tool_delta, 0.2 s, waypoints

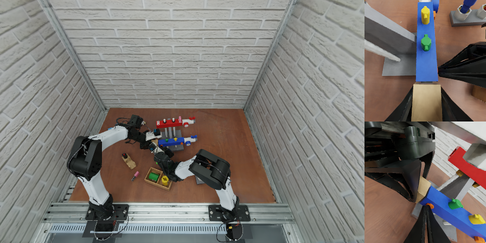R -129 809 468, -30 34 89, 76 -47 44, 0. L -172 809 497, 62 78 10, 13 2 -99, 37. Camera 889, 0 77 64, 100 0 0

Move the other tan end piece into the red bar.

R500500500 L494500495499497498463
